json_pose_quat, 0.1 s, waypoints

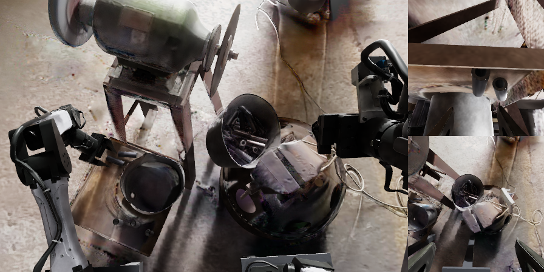R 274 -276 600, 51 1 -86, 1 -100 -1, 92. L 390 276 54, -21 -46 -86, 92 -40 -1, 48. Camera 96 -9 1099, 33 -4 -94, -6 -100 2
{"right": {"position": [0.274, -0.276, 0.600], "rotation": [0.004, -0.965, -0.006, -0.264], "gripper": 0.092}, "left": {"position": [0.390, 0.276, 0.054], "rotation": [0.141, 0.807, 0.528, -0.224], "gripper": 0.048}}

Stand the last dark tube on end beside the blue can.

{"right": {"position": [0.274, -0.275, 0.600], "rotation": [0.005, -0.965, -0.005, -0.264]}, "left": {"position": [0.393, 0.277, 0.058], "rotation": [0.141, 0.810, 0.526, -0.219]}}
